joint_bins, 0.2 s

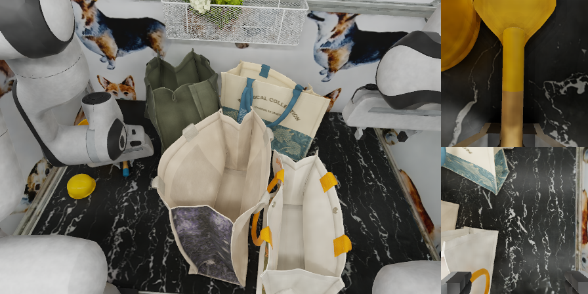R joints -1 -38 0 -158 -1 120 45, 329 -309 316, -1 0 -100, 0 -100 0, 78. L joints 4 27 1 -147 -5 173 36, 426 354 11, 0 0 -100, 33 -95 0, 16. Camera -67 31 717, 64 1 -77, 5 -100 3

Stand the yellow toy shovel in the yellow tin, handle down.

128 128 128 128 128 128 128 255 128 128 128 128 127 128 128 30
